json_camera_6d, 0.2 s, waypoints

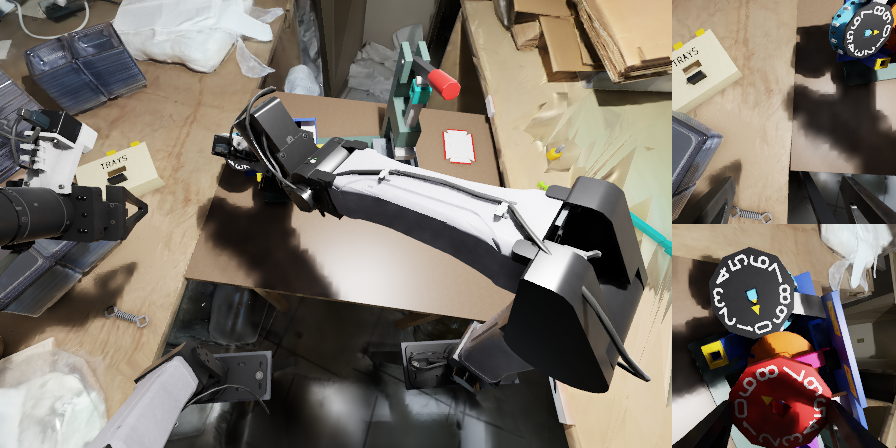R -103 -129 537, -30 -37 88, 28 -91 -29, 68. L -323 -25 414, 4 -14 99, 100 8 -3, 77. Camera 599, 1 -41 -91
{"right": {"position": [-0.103, -0.129, 0.537], "rotation": [-0.910, -0.159, -0.382, 0.282, -0.914, -0.291], "gripper": 0.068}, "left": {"position": [-0.323, -0.025, 0.414], "rotation": [0.074, -0.987, -0.140, 0.997, 0.079, -0.027], "gripper": 0.077}}

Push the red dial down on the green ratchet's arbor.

{"right": {"position": [-0.109, -0.138, 0.544], "rotation": [-0.899, -0.173, -0.402, 0.312, -0.898, -0.309], "gripper": 0.028}, "left": {"position": [-0.323, -0.025, 0.414], "rotation": [0.074, -0.987, -0.140, 0.996, 0.079, -0.028], "gripper": 0.076}}
